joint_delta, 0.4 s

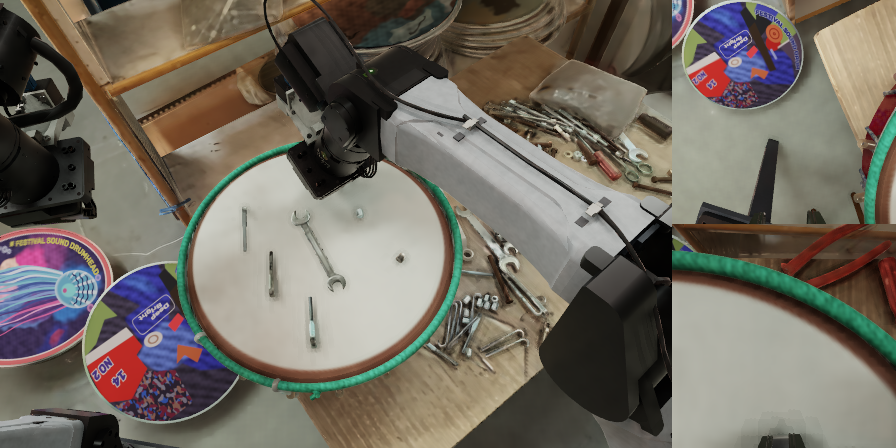R joints 47 129 127 -59 1 2, 375 91 169, 34 34 -87, 71 -71 0, 9. L joints 2 75 87 -89 -4 -17, 234 332 251, 22 9 -97, 33 -94 -1, 21. Camera -8 -26 655, 53 15 -84, 15 -98 -8

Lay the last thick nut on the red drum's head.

R500503500500500500496 L500500500500500500499
